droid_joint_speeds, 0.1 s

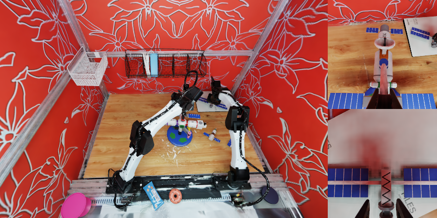R joints 1 143 128 -48 10 24, 587 -332 57, 44 -18 -88, -45 -89 -4, 38. L joints -49 123 127 -58 -28 -34, 408 -50 241, 70 -9 -71, -11 -99 1, 16. Camera -148 96 863, 64 -2 -77, -3 -100 1

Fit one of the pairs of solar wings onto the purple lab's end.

[0.00, -0.02, -0.02, 0.00, 0.00, 0.00, 0.59, 0.01, 0.01, 0.00, 0.01, 0.01, 0.01, 1.00]
